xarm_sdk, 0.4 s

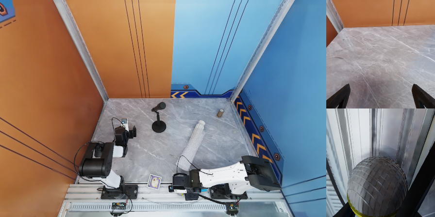R 9 -85 21, 0 -2 -100, 100 6 0, 65. L 388 315 85, 91 6 -40, 4 -100 -5, 92. Camera -133 58 909, 65 0 -76, 0 -100 0
right.set_servo_cartesian([8.6, -84.9, 20.6, -179.9, 0.9, 93.5])
right.set_gripper_position(601)
left.set_servo_cartesian([388.4, 314.7, 85.1, -172.4, -65.9, -4.5])
left.set_gripper_position(850)

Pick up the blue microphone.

right.set_servo_cartesian([8.6, -85.1, 20.5, -180.0, 1.0, 93.5])
right.set_gripper_position(231)
left.set_gripper_position(598)
